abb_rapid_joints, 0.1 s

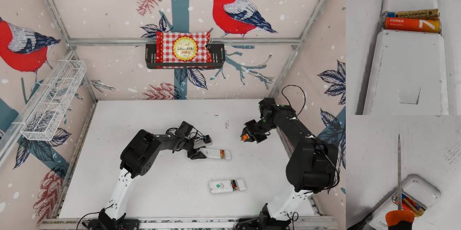R joints -4 102 84 -65 -19 57, 359 -280 129, 14 32 -94, -85 -44 -28, 23. L joints -37 131 82 -3 42 40, 348 -99 15, -4 -80 -60, -100 4 1, 57. Camera -126 70 885, 64 -1 -77, -1 -100 0
T_ROB_R: MoveAbsJ [-4.3,102.2,83.9,-64.6,-18.9,57.4], vmax, fine, tool0;
T_ROB_R: g_MoveTo 23.4;
T_ROB_L: MoveAbsJ [-37.2,131.4,81.9,-2.9,41.5,39.9], vmax, fine, tool0;
T_ROB_L: g_MoveTo 56.7;

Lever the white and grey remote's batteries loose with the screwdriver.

T_ROB_R: MoveAbsJ [-6.1,93.4,75.9,-52.7,-17.1,44.4], vmax, fine, tool0;
T_ROB_R: g_MoveTo 12.2;
T_ROB_L: g_MoveTo 42.2;
